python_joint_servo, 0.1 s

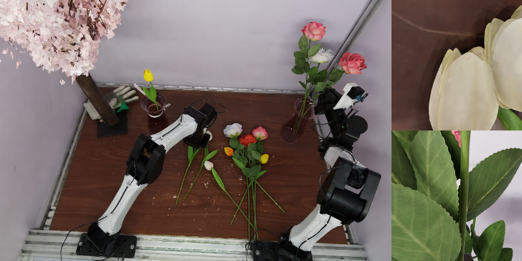R joints -26 107 63 63 -39 23, 504 -434 326, 94 23 24, 28 -94 -19, 3. L joints -36 147 128 -66 -1 -15, 419 7 13, 8 -3 -100, -35 -94 0, 3. Camera -91 4 959, 53 1 -85, 4 -100 1
right.servo_j([-0.448, 1.860, 1.095, 1.097, -0.678, 0.405])
right.gripper.move(0.003)
left.servo_j([-0.624, 2.564, 2.240, -1.149, -0.026, -0.264])
left.gripper.move(0.003)

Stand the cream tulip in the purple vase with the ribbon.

right.servo_j([-0.433, 1.931, 1.121, 1.000, -0.679, 0.365])
right.gripper.move(0.000)
left.servo_j([-0.625, 2.584, 2.295, -1.200, -0.028, -0.266])
left.gripper.move(0.000)
